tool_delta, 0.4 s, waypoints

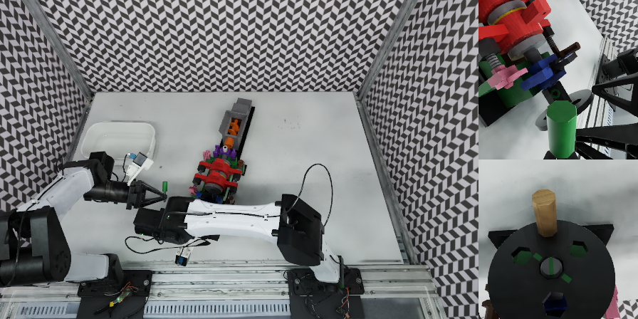R -107 763 276, 8 86 50, -97 -5 25, 104. L -213 733 323, 93 36 4, 32 -73 -60, 5. Camera 880, 1 85 52, 100 -1 0

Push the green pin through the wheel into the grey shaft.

R467480454498532525501 L557513512510511521495
